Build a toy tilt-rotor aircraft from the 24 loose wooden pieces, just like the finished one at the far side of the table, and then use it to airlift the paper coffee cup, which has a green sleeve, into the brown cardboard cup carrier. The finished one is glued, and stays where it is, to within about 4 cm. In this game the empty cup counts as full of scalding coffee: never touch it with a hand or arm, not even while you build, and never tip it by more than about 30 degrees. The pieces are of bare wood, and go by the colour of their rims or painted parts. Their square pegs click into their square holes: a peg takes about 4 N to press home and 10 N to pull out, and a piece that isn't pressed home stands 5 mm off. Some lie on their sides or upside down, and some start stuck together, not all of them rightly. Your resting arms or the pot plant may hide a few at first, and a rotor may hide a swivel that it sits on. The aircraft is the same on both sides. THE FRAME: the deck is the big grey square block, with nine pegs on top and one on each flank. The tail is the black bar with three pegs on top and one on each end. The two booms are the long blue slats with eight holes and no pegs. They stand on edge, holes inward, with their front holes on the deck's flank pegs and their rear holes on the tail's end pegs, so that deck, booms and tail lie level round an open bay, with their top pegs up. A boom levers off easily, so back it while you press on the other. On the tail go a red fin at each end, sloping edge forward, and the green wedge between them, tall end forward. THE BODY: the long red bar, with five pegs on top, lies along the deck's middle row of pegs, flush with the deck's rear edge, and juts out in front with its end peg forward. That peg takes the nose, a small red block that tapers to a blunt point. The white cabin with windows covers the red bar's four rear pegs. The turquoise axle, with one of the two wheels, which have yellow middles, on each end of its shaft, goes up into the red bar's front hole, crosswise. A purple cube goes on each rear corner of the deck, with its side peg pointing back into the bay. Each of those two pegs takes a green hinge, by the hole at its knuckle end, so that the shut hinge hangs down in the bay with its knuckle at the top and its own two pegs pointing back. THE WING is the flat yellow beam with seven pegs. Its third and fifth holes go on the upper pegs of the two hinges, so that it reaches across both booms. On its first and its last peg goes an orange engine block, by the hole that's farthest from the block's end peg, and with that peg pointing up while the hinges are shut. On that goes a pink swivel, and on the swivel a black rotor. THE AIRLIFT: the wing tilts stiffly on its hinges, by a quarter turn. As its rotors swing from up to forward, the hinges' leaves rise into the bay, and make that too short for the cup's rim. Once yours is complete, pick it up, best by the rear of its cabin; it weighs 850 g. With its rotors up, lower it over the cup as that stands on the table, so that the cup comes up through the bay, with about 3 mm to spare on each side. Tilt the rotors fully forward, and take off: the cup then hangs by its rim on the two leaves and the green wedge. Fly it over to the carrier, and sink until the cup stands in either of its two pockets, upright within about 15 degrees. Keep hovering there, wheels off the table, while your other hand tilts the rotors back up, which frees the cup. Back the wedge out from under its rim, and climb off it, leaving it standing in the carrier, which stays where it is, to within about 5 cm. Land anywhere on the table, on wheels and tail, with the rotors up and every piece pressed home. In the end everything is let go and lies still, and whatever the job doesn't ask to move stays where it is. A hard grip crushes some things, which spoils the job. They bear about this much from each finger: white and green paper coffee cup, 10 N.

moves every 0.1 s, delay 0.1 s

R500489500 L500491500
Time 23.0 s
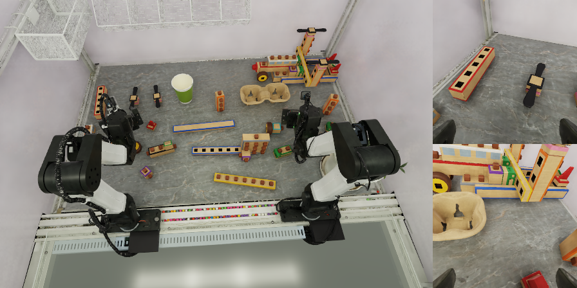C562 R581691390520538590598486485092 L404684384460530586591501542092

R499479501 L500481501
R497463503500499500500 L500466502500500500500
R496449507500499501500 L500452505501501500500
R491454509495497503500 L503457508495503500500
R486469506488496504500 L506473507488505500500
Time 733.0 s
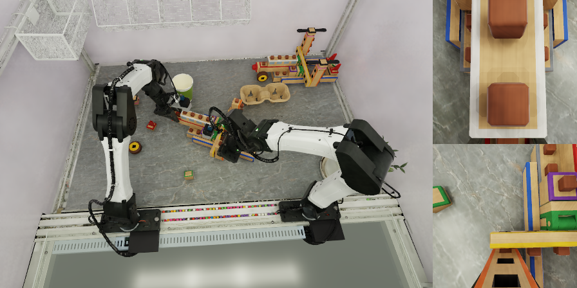C562 R501693345453585522539498592031 L461701386548586480464498407032

R503500496
R503500496
R503500496
R503500496
R503500496
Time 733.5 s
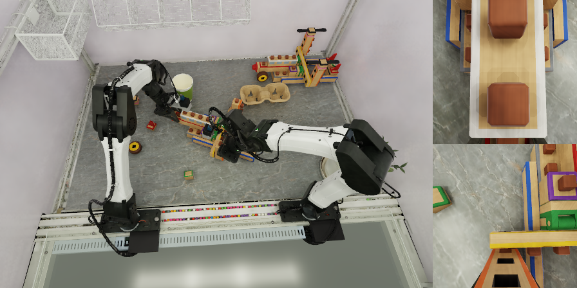C562 R501693345453586522539498592031 L461701386548586480464498407032

R503500497
R502500497
R502500497
R502500497
R499500501 L499499500501500500490
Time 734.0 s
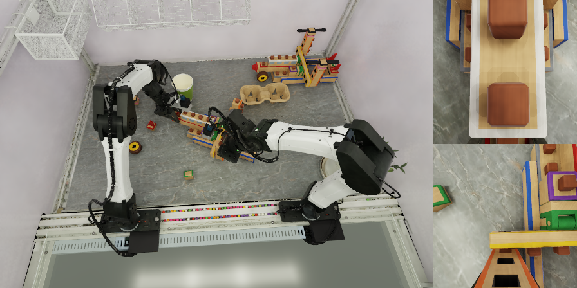C562 R502693345454586522539498592031 L461701386548586480464498407032

R497500504 L500499499500500500490
R488495509502499503490 L501499499
R480492513504499506490 L502499499
R480491513505499507490 L502499499
R476486517507499510490 L505498498500500498490
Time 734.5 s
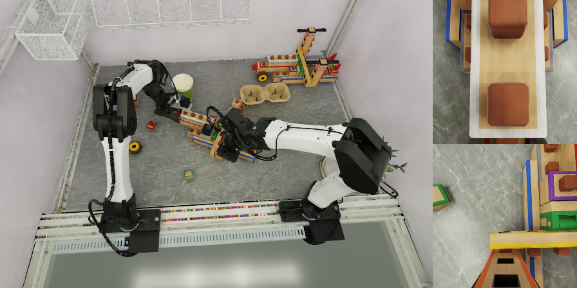C562 R501693345456587520539498592031 L461701386548586480463498407032

R473481520509499513490 L508497497
R470478523510499514490 L509497497499499497490
R468476524511499515490 L510496497499499496490
R469476524511499515490 L510496497499499496490
R470476524511500515490 L510496497499499496490
R470476524511500515490 L510496497499499496490
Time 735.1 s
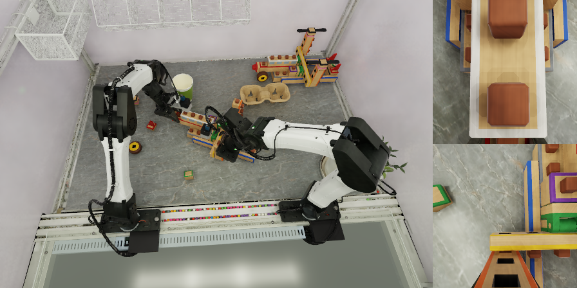C562 R501693345456588520539498592031 L461701386548586480463499407032

R470476524511500515490 L510496496499499496490
R471476524512500518490 L510496496498499496490
R473475524513500520490 L510496496498499496490
R472475523512502518490 L510496497499499496490
R472475523512504517490 L510496497498499496490
R472475523510504513490 L510496496498499496490
R471476524510503511490 L510496497498499496490
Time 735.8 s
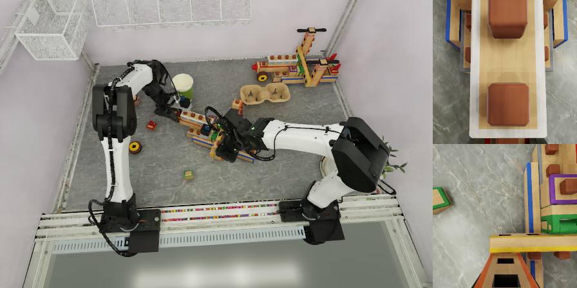C562 R500693345455587521540499592031 L461701386547586480463499407032

R471476525509500510490 L510496497498499496490
R472476525509498510490 L510496496498498496490
R473476525510495513490 L510496496498498496490
R473476524512494516490 L510496496498498496490
R474475523513494519490 L510496496498498496490
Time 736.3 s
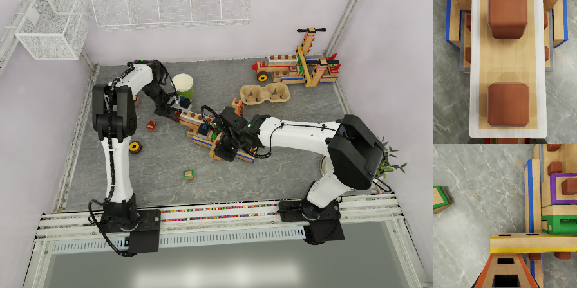C562 R500693345459589518539499592031 L461701386547586480462499407031

R474475522514495521490 L510496496498498496490
R474475521514498522490 L510496496497498496490
R474474520514501522490 L510496496497498496490
R474475520512501518490 L510496496498498496490
R474475521510501514490 L510496496498498496490
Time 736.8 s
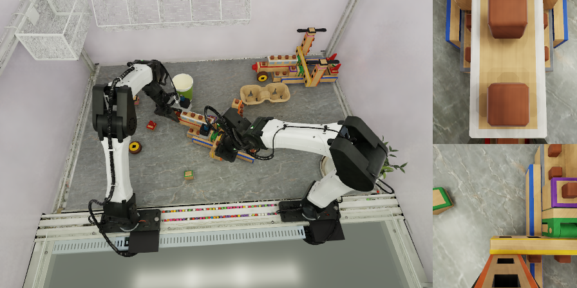C562 R499693345454587520538499592031 L461701386547586480462499407031

R474474522510501513490 L510496496498498496490
R474474522511500513490 L510496496498498496490
R475475522511500513490 L510496496497498496490
R475475522511500514490 L510496496497498496490
R475475522511500514490 L510496496498498496490
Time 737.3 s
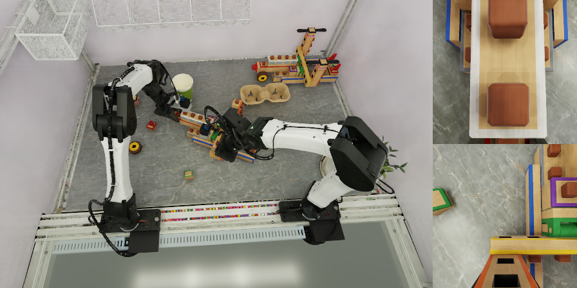C562 R499693345455587520538499592031 L461701386547586480463499407032

R475475522511500514490 L510496496498498496490
R475475522511500514490 L510496496498498496490
R475475522511500514490 L510496496498498496490
R483482516508501510490 L507497497498498498490
R490488511505501507490 L504498498498498498490
R491489511505501506490 L504498498
R496494507503501504490 L500498499498498499490
R500497504502501502490 L497499500498497500490
R501498504 L496499501498497500490
R504500502501501501490 L495500501499498501490
R507502500500501500490 L494500502
R510503499499501499490 L493500503500499502490
R511504498 L492501504
R513506496499501497490 L492500504
R515507494498501497490 L492500503
R518508493497501496490 L492500504
R518508494498501496490 L492501504
R517509492498501496490 L492500504
R517508492497501496490 L492500503
R517508493497501496490 L492500503
R517508493497501496490 L492501503
R517508492497501496490 L492500503
R517509492498501496490 L493500503
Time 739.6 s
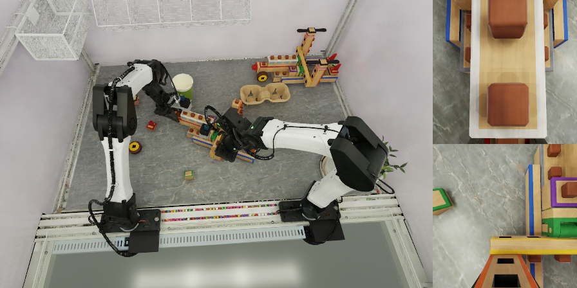C562 R500693345454587520538499592031 L461701386547586480463499407032

R516508492498501495490 L493500503
R515509493497501495490 L493500503
R515509493497501494490 L493500503
R515509493497501494490 L493500503
R513506495498500495490 L495500503
R511504496498500496490 L496499502500499500490
R509503498499500497490 L497499501
R508502498 L497499501
R506500500500500498490 L499499500
R504498501500500499490 L501499499499499500490
R503497502 L502499498
R503497502 L502499498
R504498502 L502499498
R504498501 L502499498
R503498501 L502499499
R503498501 L502499499
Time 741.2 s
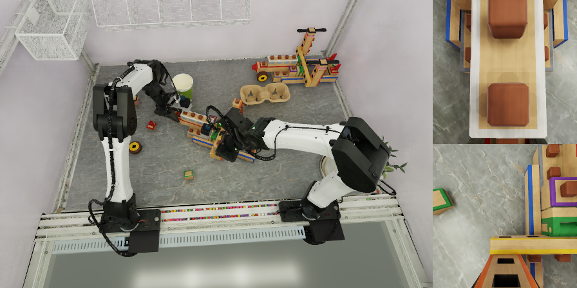C562 R500693345453586519538500592031 L461701386547586480463498407032

R503498501 L502499499
R502498501 L502499499
R502499501
R502499501
R502499501
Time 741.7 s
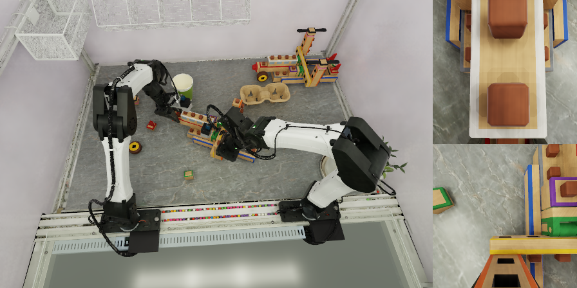C562 R500693345454587519538500593031 L461701385547586479464498407032

R502499501
R501499501501501500515
R501499500501500500515
R500499500501500501514
R497502500
R497505500
R497506500
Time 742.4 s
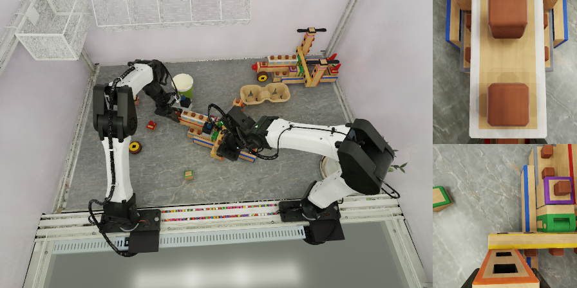C562 R501691345454586521538498592045 L461701385547586479464498407032

R497506500
R497506500
R499507499
R500507498
R501505497
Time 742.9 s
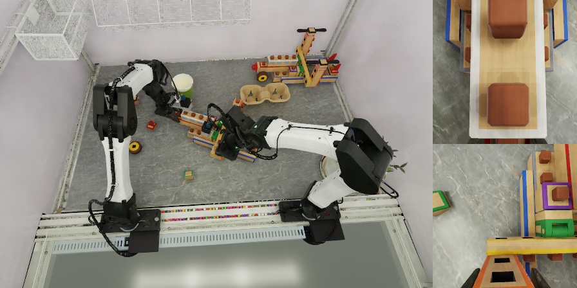C562 R500691346453586521538498592045 L461701385547586479464498407032

R501503497
R500501498
R500501499
hold
hold
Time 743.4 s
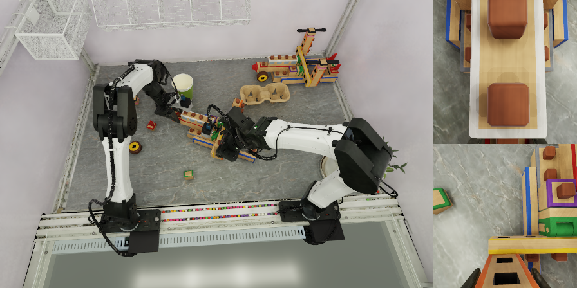C562 R501692346453586520538499593045 L461701385547586479464498407032

L500499499500500500515
L500499499500500500515
L500499499500500500513
L501497497500502498500
L502497496500503497500
L502497496500503497500
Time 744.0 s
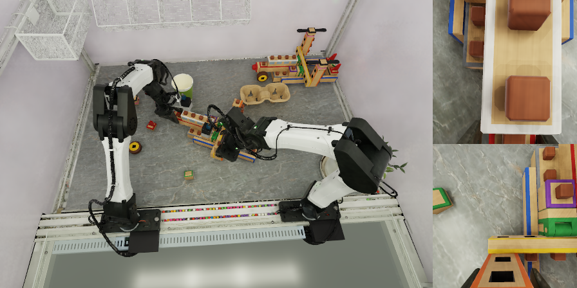C562 R501692346453586520538499593045 L461701386546587480467496406045

L502497497500503497500
L502496497500503497500
L502496498500502498500
L502496498
L501497499
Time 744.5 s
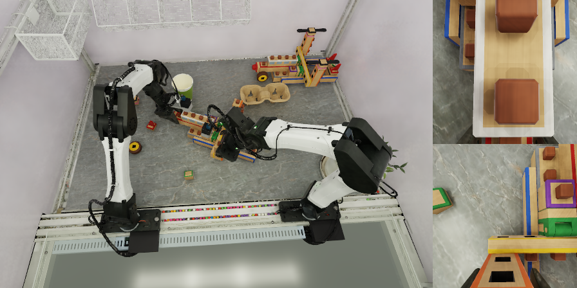C562 R501692346453586520538499593045 L461701385547586479464497407045

L501497500
L500497500
L500498501
L500498501
L500498502
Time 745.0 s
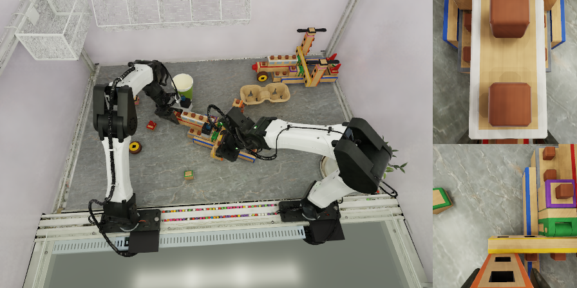C562 R501692346453586520538499593045 L461701385547586479464497407045

L500498502
L500498502
L500498502
L500498502
L500498502
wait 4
R505492498 L500489500
R509483496 L500478500
R517468492 L493462497499498502500
